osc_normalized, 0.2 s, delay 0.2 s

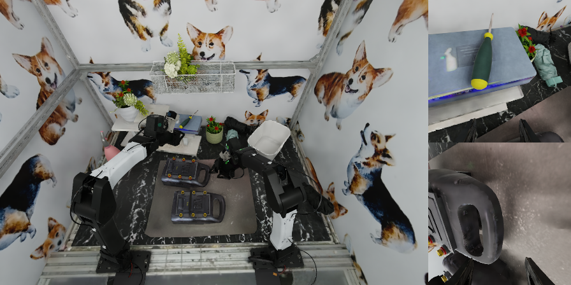R 353 -66 72, 6 65 -76, -9 -75 -65, 52. L 496 103 218, 71 -42 -56, -45 -89 9, 43. Camera -127 -58 880, 65 -1 -76, -2 -100 -1

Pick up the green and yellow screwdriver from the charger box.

[0.000, 0.000, 0.000, 0.000, 0.000, 0.000, -0.14, 0.046, 0.017, 0.030, 0.007, -0.041, -0.007, 0.05]
